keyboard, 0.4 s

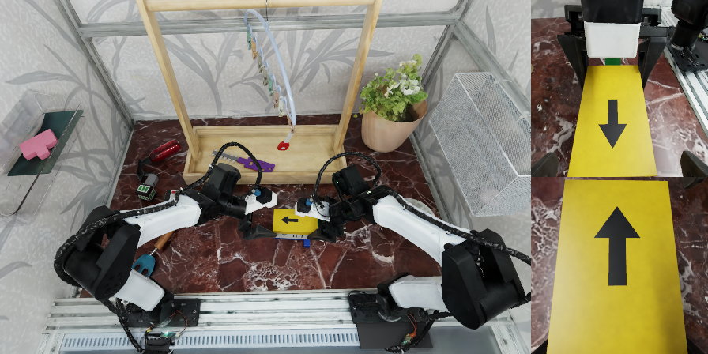R 111 775 359, -61 79 7, 8 -3 100, 72. L 1 734 361, 89 46 -8, -9 -1 -100, 91. Camera 867, -2 83 56, 100 3 0

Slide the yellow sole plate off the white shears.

R> x41 L> d9 f11
